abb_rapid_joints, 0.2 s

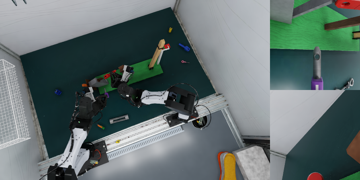R joints 52 104 51 37 35 65, 370 20 156, 94 27 -22, -2 -59 -81, 16. L joints -27 66 30 -4 20 -50, 261 105 114, 49 -64 -59, 0 -68 73, 10. Camera 9 12 1093, 23 -8 -97, -34 -94 0
T_ROB_R: MoveAbsJ [52.5,103.8,51.1,36.8,35.5,65.5], vmax, fine, tool0;
T_ROB_R: g_MoveTo 15.7;
T_ROB_L: MoveAbsJ [-27.3,65.5,29.8,-3.8,20.3,-49.7], vmax, fine, tool0;
T_ROB_L: g_MoveTo 10.1;

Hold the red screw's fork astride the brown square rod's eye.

T_ROB_R: MoveAbsJ [53.0,105.1,53.1,36.9,36.3,66.3], vmax, fine, tool0;
T_ROB_R: g_MoveTo 0.0;
T_ROB_L: g_MoveTo 0.0;
